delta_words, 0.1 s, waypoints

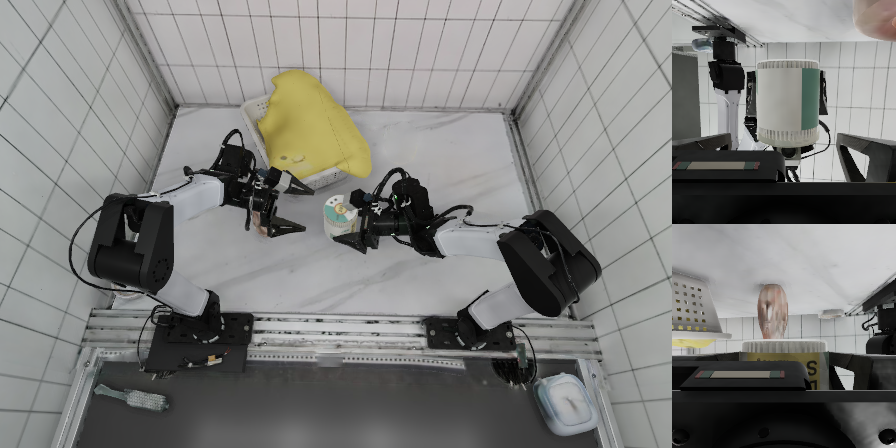R 12 749 420, -92 35 16, -18 -2 -98, 75. L -70 695 430, 97 16 -16, 16 1 99, 95. Camera 887, 0 87 49, 100 0 0

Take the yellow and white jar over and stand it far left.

R up 3 tipaway 0 close 42 L down 1 tipaway 0
